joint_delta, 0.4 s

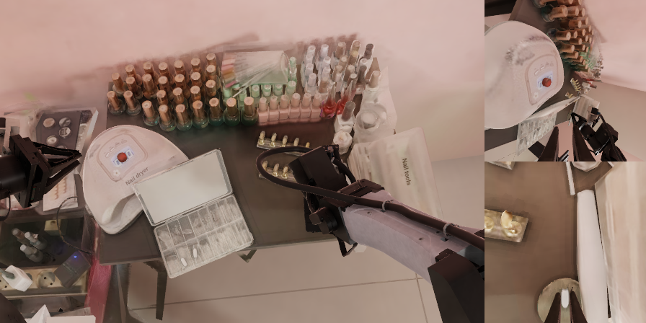R joints 22 99 50 -26 21 23, 326 -163 22, 36 -24 -90, -11 -97 21, 7. L joints 28 108 81 -52 58 -15, 400 282 167, 49 -69 -53, 32 -42 85, 12. Camera 42 36 823, 45 -4 -89, -9 -100 0

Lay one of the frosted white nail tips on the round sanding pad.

R500490495503503499495 L500500500500500500501
